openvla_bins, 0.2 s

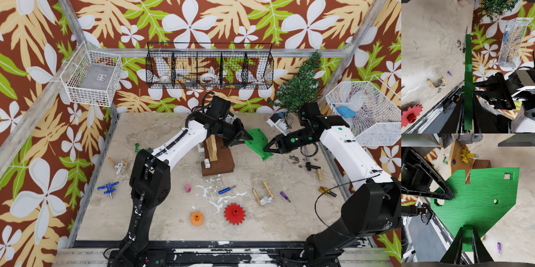R 255 59 792, -64 33 69, 71 -8 70, 16. L 187 22 805, 85 31 42, 52 -61 -60, 10. Camera 874, 0 -64 -77

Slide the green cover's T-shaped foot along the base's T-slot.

127 128 127 128 127 128 76 127 128 128 126 128 127 0
